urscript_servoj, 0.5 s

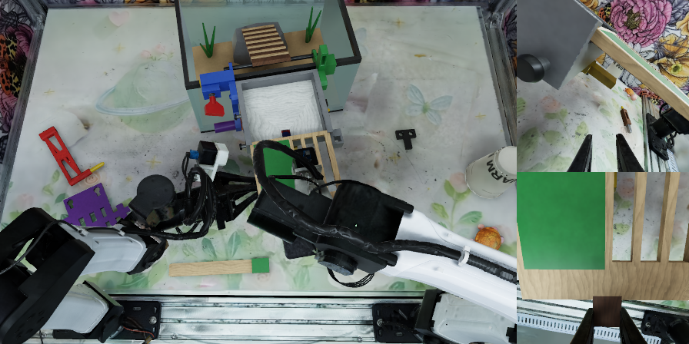R joints 67 84 83 -81 13 55, 143 -66 201, 27 5 -96, 18 -98 0, 24. L joints -36 91 15 69 35 -30, 231 21 130, 33 -94 -10, -76 -32 56, 23. Camera -1 3 844, 34 2 -94, 1 -100 -2
servoj([1.1633, 1.4660, 1.4566, -1.4076, 0.2300, 0.9654]) # right
rq_move(191) # right
servoj([-0.6242, 1.5857, 0.2629, 1.2044, 0.6092, -0.5293]) # left
rq_move(192) # left

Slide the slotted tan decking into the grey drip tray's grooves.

servoj([1.1381, 1.4825, 1.4764, -1.4085, 0.2234, 0.9442]) # right
rq_move(255) # right
rq_move(191) # left
